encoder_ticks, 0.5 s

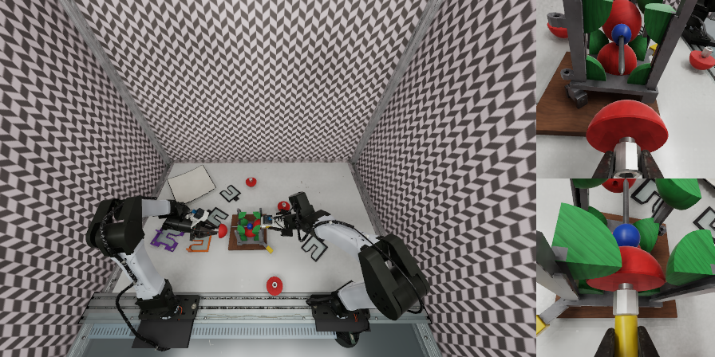R joints 27 87 45 -14 -35 -60, 271 -60 101, 16 73 -66, 97 1 25, 15. L joints 7 115 56 -59 67 109, 263 180 74, -7 -94 -32, -98 1 18, 19. Camera -45 -55 799, 63 1 -77, 0 -100 -1
2350,3036,2564,1893,1647,1366,15,2129,3352,2682,1378,2813,3283,19

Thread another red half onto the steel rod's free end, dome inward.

2350,3036,2564,1893,1647,1366,0,2100,3322,2669,1429,2875,3212,5
